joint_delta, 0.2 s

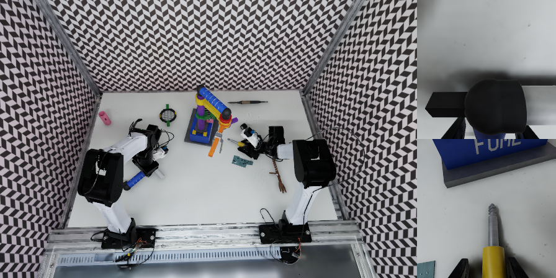R joints 1 113 48 12 -48 -41, 392 -176 14, 39 74 -55, 87 -50 -6, 40. L joints -13 105 65 -60 -11 31, 272 271 25, -13 23 -96, -72 -69 -7, 50. Camera -92 19 943, 49 -3 -87, -3 -100 2

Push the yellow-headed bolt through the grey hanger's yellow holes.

R504502505509520502501 L501502495507500500501
